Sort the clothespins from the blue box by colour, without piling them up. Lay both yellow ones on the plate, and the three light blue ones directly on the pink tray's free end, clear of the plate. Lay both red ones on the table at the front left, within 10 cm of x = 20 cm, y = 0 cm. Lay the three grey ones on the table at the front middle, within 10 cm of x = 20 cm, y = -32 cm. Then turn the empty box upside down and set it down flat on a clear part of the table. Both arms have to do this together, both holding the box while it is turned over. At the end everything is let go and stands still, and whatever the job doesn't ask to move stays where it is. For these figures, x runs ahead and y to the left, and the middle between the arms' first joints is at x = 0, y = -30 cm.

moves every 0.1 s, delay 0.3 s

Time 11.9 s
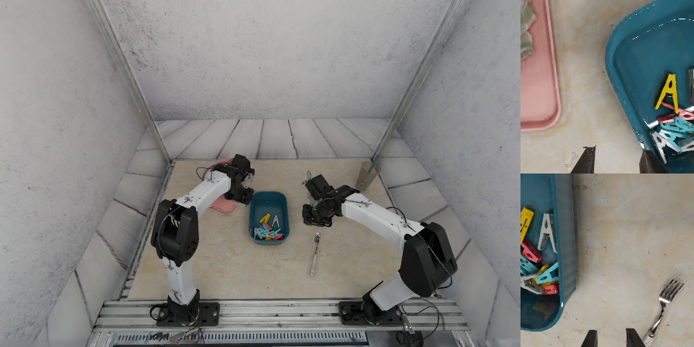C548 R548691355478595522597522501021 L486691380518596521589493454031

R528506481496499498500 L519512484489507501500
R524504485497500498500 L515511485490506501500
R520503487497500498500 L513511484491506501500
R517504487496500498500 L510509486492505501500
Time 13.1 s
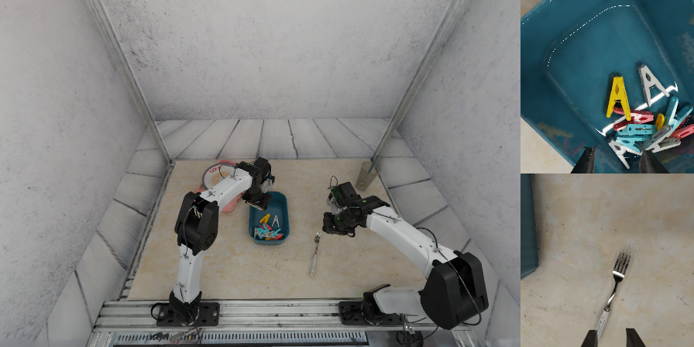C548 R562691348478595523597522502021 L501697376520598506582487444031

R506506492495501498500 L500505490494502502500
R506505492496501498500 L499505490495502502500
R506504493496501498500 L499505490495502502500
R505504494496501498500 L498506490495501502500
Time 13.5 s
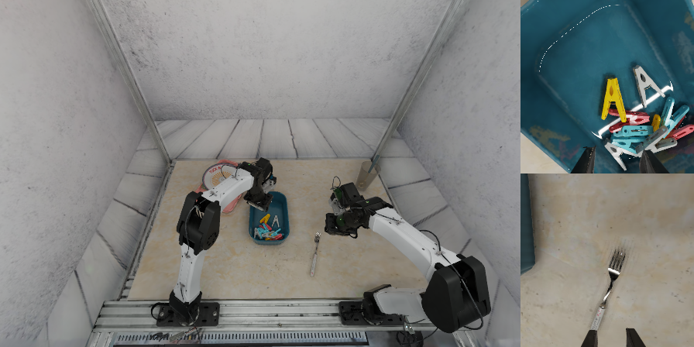C548 R563691347478595522598522503021 L502697376520598505581486443031

R504503495497501499500 L498506491495501501500
R503502498 L499505493496501501500
R502502499 L499503496
L499501498
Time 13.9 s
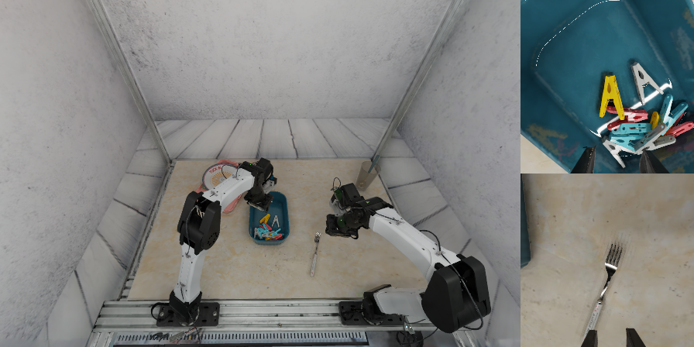C548 R565692346479596520598521501021 L502698374519598502580485442031

hold
hold
hold
hold
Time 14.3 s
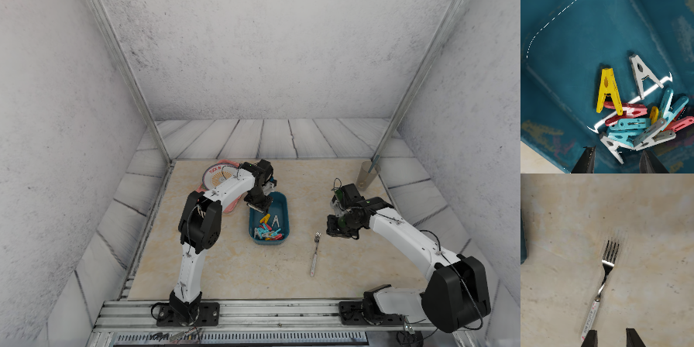C548 R565692345479596519598521501021 L501698373519598499580484442031

L502506503500499500505
L504514506499499501505
L505521508498498502500
L507524510498498502500
L507522510498498502500
L507519510499497502500
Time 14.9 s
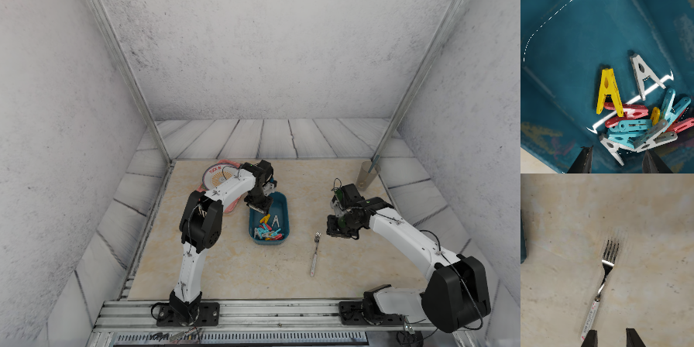C548 R565692345479596519598521501021 L502702373518598497580484443035

L506517508
L504516505
L503514503
L501513502
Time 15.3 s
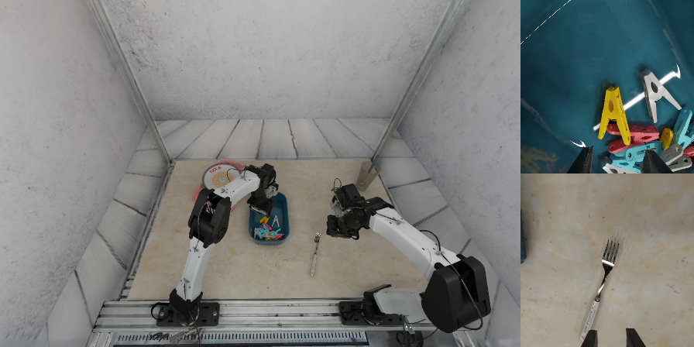C548 R565692345479596519598521501021 L503709375515599494581484443035

L500518500
L499522499
L500523499
L500522499
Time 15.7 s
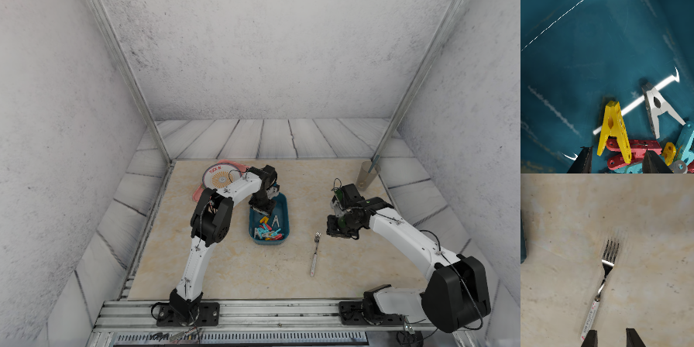C548 R565692345479596519598521501021 L505712376516599495581484444035

L500517500
L499514500
L498510500
L497508499
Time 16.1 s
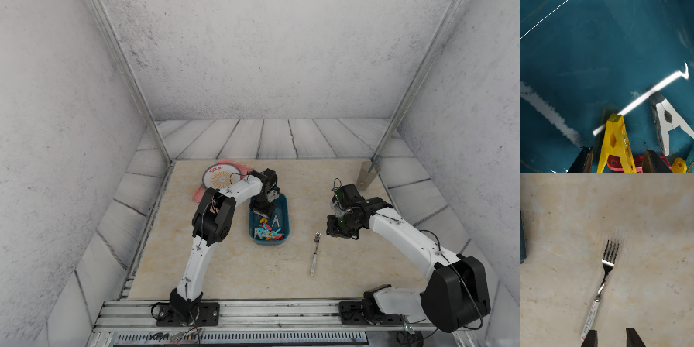C548 R565692345479596519598521501021 L505717376516599495581484444035

L497507498
L497507498
L496507498499498502476
L497506498499499501476
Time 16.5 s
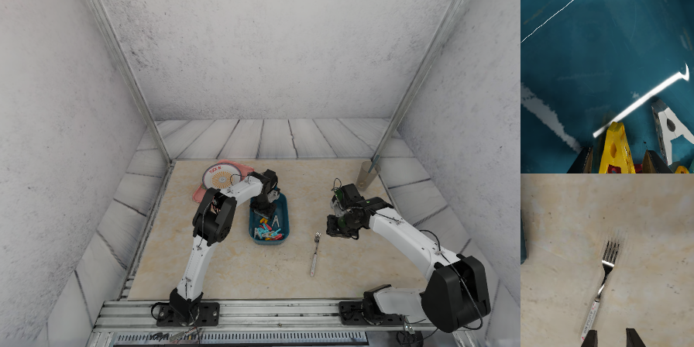C548 R565692345479596519598521501021 L506717376517599496581484444035

L497504499500499501487
L497504498500499501489
L497505499500499501489
L497504498499500501490
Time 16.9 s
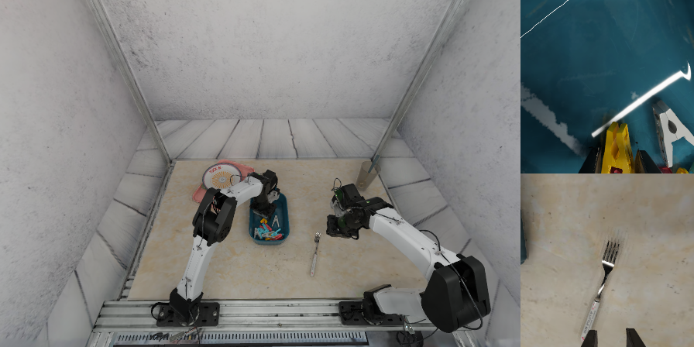C548 R565692345479596519598521501021 L506718376517598496581483444023

L496492498
L494479499
L494467499
L494455501
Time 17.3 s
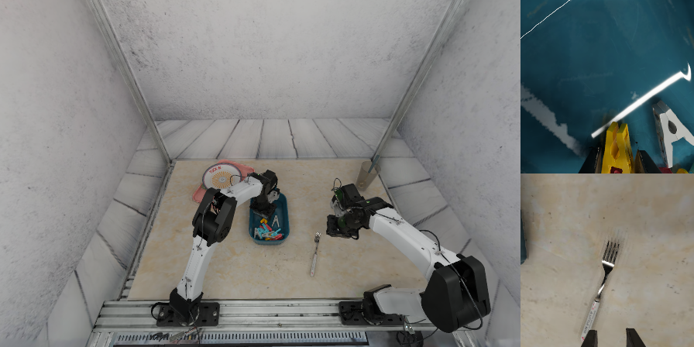C548 R565692345479596519598521501021 L506718376517598496582483445023

L495446503
L494441503
L492440502
L491439501
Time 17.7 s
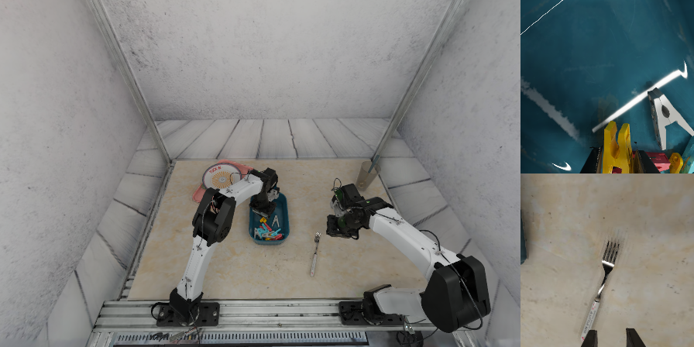C548 R565692345479596519598521501021 L505712376515599494582484445021

L491451500
L492464498
L493475497
L495477499503501499490
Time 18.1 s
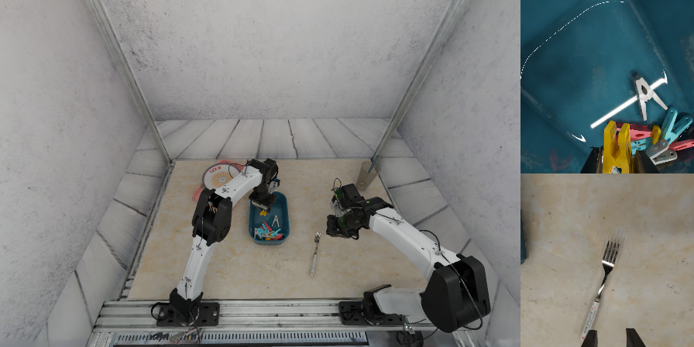C548 R565692345479596519598521501021 L505700378515599494582484445021

L496477502504501498490
L497477503504501498490
L498477503504501498490
L499481504504500498490
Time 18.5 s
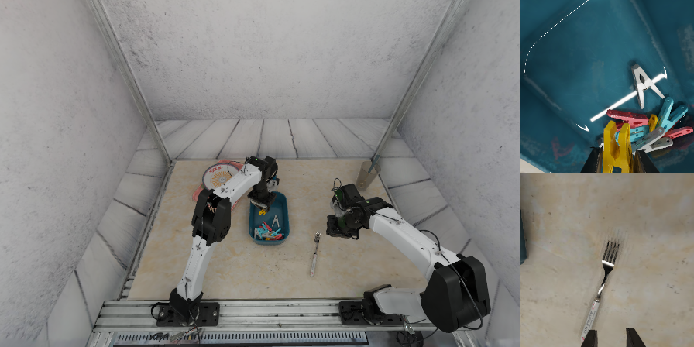C548 R565692345479596519598521501021 L504700376514599492582484446021

L499489502
hold
L500504500
L500505500
